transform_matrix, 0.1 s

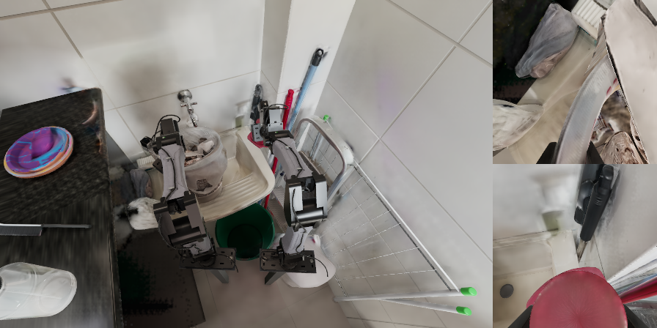R 484 -43 214, 75 19 -64, 24 -97 0, 62. L 291 325 199, 17 48 -86, 89 -44 -7, 22. Camera -150 3 939, 53 1 -85, 3 -100 0
right matrix: 0.618 0.244 0.747 0.484 0.153 -0.970 0.190 -0.043 0.771 -0.003 -0.637 0.214; gripper: 0.062
left matrix: 0.416 0.893 0.170 0.291 0.759 -0.444 0.477 0.325 0.501 -0.070 -0.862 0.199; gripper: 0.022

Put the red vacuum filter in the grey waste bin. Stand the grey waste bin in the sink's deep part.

right matrix: 0.598 0.261 0.758 0.474 0.162 -0.965 0.205 -0.043 0.785 0.000 -0.620 0.235; gripper: 0.021
left matrix: 0.313 0.909 0.275 0.310 0.769 -0.412 0.488 0.327 0.557 0.059 -0.828 0.218; gripper: 0.000
